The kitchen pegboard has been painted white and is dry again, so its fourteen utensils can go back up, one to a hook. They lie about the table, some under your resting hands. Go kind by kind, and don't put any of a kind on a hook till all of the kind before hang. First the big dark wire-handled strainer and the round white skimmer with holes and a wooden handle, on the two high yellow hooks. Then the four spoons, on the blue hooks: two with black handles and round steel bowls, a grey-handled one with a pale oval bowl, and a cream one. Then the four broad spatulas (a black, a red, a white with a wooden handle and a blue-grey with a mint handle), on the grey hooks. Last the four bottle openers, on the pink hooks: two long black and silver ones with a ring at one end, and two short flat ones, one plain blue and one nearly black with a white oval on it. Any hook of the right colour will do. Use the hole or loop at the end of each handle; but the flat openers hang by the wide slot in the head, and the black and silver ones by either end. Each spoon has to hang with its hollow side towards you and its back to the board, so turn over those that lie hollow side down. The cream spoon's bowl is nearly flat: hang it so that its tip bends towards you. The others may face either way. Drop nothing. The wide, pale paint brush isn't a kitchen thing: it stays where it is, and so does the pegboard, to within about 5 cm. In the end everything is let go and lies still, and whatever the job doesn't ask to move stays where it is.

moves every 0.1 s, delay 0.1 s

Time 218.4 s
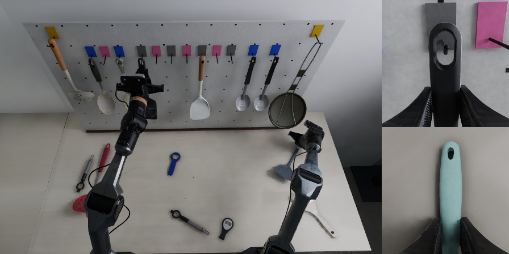C557 R645794415516593533581507442019 L457675424503500600600501497025

R502492502501500500482 L498507502
R501493502 L499505500
R501494501 L499504500
R501495499
R500496499
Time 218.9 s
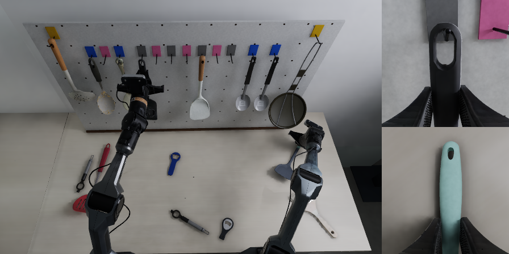C557 R645793416516593534582507442019 L457676425503500600600501497025

R500496499
R501495499
R500496499
R500496499 L498498499
R501497499 L499497499
R501497499 L499498499
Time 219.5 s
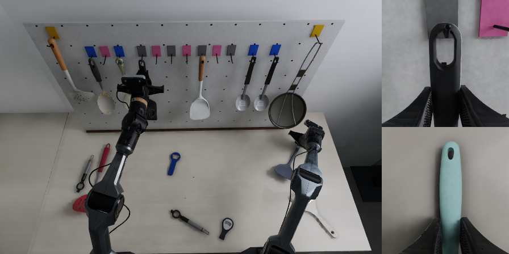C557 R645793416515593533582507443019 L457677425503500600600501497025

R501497500 L500498499
R501497500 L500498499
R501497500
R501498500
R500498501
R500498501
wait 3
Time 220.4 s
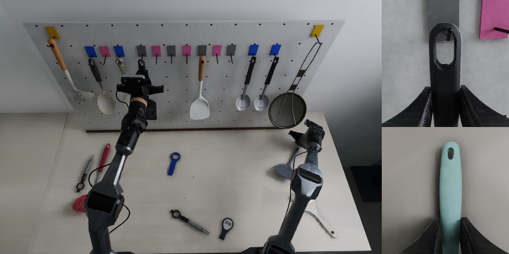C557 R645793416515593533582507443019 L457676425503500600600501497025

hold
R500497498 L500500500500500500520
R500494496 L500500500500500500520
R496490486498500500490 L500500500500500500516
R492489475496500501490
R485484461495500503490 L500501497
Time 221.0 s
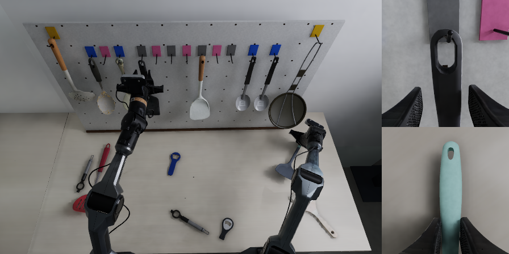C557 R643789413515593532582507443019 L457676424503500600600501497043

R480480453495499503490 L500501493
R471473447498497503490 L499502483
R464468446502495503490 L499503475
R456463451510493502490 L496506462498499502500
R453458456516491500490 L496508451497499503500
